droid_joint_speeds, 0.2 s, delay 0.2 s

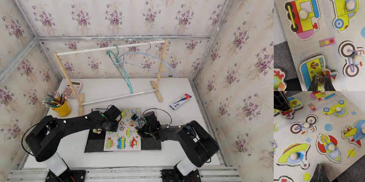R joints 33 91 30 13 -16 -17, 273 -73 26, 39 59 -71, 83 -55 1, 0. L joints -44 99 58 -32 -10 -29, 278 83 36, 33 -7 -94, -22 -98 -1, 12. Camera -134 -65 875, 65 -1 -76, -1 -100 1

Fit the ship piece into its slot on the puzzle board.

[0.00, 0.00, 0.00, 0.00, 0.00, 0.00, 1.00, -0.01, 0.00, 0.00, 0.00, 0.00, -0.01, 0.92]
